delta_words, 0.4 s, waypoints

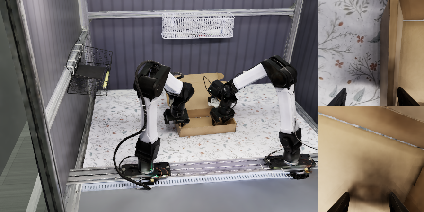R 298 873 1339, -11 96 27, 90 -2 43, 56. L 74 855 1285, -8 94 32, 98 3 18, 69. Camera 889, 0 50 87, 100 0 0

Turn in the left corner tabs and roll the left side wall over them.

R down 11 near 9 tipnear 2 ccw 1 tipright 1 open 1 L left 12 down 6 near 2 cw 1 tipright 1 open 1
